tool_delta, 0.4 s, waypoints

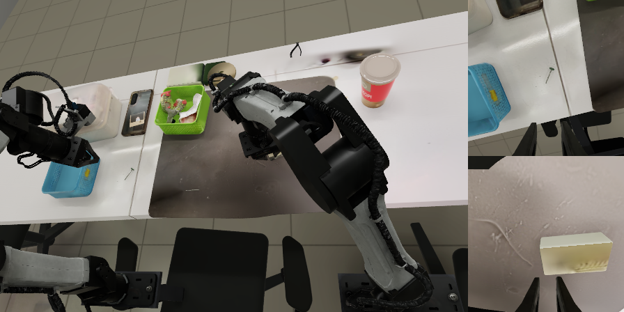R -103 676 348, 1 100 -2, 97 -1 24, 18. L -546 563 346, 7 98 18, 95 -1 -31, 25. Camera 717, -25 86 45, 96 28 0

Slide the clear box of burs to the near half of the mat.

R502500500500500500495 L500500500500500500499
